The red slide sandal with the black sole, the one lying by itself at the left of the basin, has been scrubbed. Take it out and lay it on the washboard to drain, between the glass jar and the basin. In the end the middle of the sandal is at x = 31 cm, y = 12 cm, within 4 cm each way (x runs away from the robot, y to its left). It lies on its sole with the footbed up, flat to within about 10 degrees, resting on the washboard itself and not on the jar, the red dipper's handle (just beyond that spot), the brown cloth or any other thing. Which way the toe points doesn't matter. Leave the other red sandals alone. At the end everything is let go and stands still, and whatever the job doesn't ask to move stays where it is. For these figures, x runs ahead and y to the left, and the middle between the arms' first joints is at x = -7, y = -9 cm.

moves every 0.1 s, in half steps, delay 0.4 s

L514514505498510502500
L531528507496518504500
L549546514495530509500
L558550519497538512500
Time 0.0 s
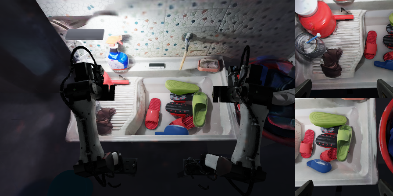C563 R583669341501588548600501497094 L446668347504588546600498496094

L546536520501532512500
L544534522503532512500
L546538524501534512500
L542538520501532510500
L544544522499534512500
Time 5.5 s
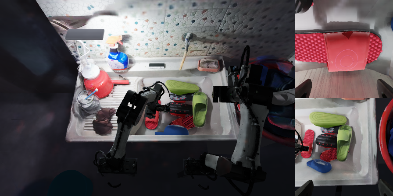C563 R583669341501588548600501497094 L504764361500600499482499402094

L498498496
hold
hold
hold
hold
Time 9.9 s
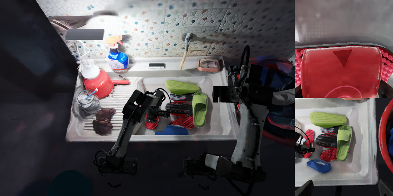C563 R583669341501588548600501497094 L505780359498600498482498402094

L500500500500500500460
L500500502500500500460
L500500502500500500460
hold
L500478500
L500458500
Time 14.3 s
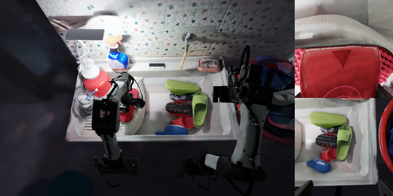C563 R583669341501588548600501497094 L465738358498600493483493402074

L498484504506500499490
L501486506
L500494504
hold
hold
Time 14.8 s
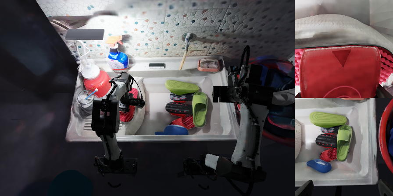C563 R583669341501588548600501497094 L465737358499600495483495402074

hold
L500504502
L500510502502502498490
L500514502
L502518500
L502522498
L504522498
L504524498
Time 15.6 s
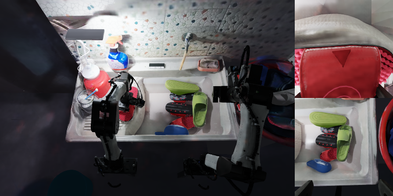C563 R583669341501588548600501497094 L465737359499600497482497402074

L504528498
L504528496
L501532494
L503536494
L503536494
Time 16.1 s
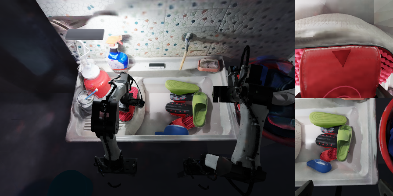C563 R583669341501588548600501497094 L465738360499600499482499402074

L503540494
L500500500500500500490
L500500500
hold
hold
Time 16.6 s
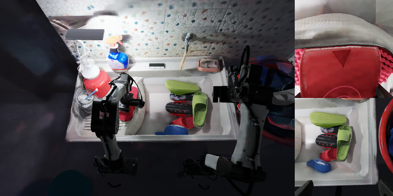C563 R583669341501588548600501497094 L465739360499600500482500402074

L500502502500500500520
L500502502500500500520
L500502502500500500518
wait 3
L500476500
L500452500
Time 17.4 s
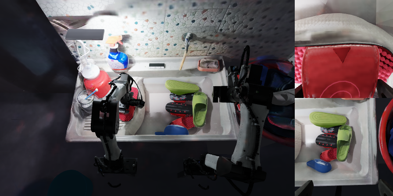C563 R583669341501588548600501497094 L465739360499600500482500402092

L500408500
L499374492
L498372480494500501500
L495388466488500501500
L496440456482500502500
L494478456480500502500
L496500460482500502500
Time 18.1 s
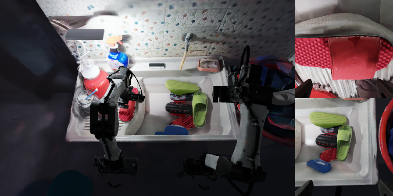C563 R583669341501588548600501497094 L466720366500600508482508402092

L497500470486500501500
L498500476490500501500
L498500480490500501500
L499500484492500501500
L499500490
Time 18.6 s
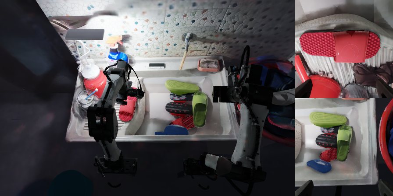C563 R583669341501588548600501497094 L465714363500600504482504402092

hold
hold
hold
hold
hold
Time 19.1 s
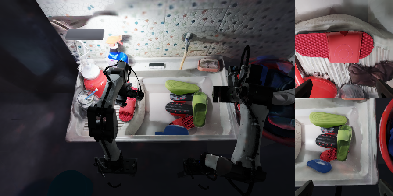C563 R583669341501588548600501497094 L465714360499600500481500402092

hold
hold
hold
hold
hold
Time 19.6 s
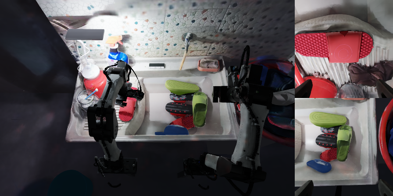C563 R583669341501588548600501497094 L465714360499600500481500402092

hold
hold
hold
hold
hold
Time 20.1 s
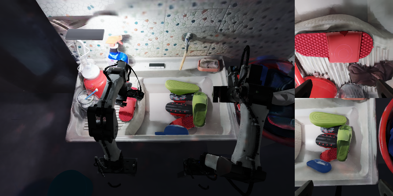C563 R583669341501588548600501497094 L465714360499600500481500402092

hold
hold
hold
hold
hold
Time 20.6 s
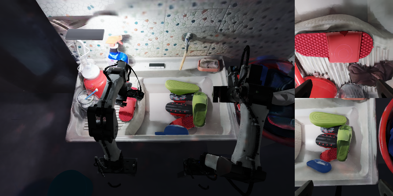C563 R583669341501588548600501497094 L465714360499600500481500402092

done
